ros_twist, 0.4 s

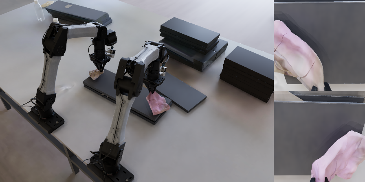R 398 -128 126, -4 -1 -100, 11 -99 0, 10. L 363 210 112, -9 0 -100, 7 -100 -1, 9. Camera -326 -648 937, 56 48 -67, 65 -76 0

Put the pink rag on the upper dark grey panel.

right_twist: {linear: {x: -0.007, y: 0.087, z: -0.074}, angular: {x: 0.00, y: 0.00, z: 0.01}}
right_gripper: {position: 0.000}
left_twist: {linear: {x: 0.006, y: -0.087, z: -0.070}, angular: {x: 0.00, y: 0.00, z: 0.00}}
left_gripper: {position: 0.000}
